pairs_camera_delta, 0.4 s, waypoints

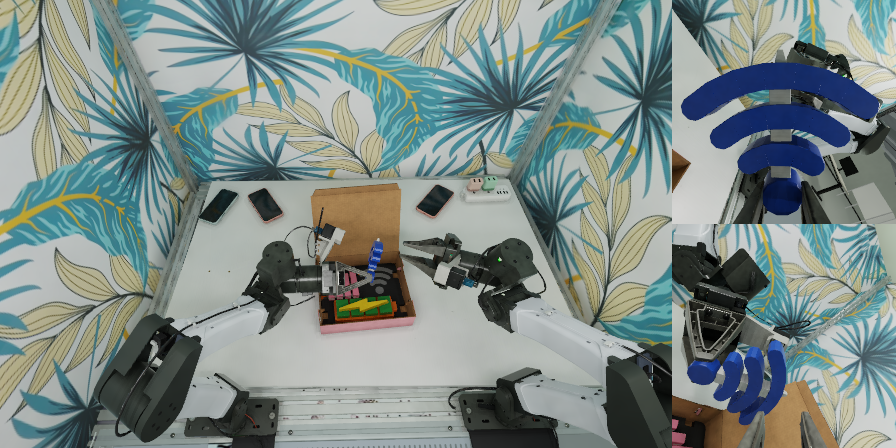R 146 55 671, -97 -24 4, 22 -94 -25, 22. L 61 112 690, 100 -3 0, 0 -16 -99, 23. Camera 859, -2 -62 -78

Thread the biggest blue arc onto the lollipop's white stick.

R: position x=+8 y=+2 z=+4 rotation rx=-3.3 ry=+2.5 rz=+2.1 grip=-1 | L: position x=+3 y=+2 z=+11 rotation rx=-0.6 ry=-6.1 rz=+1.3 grip=-7
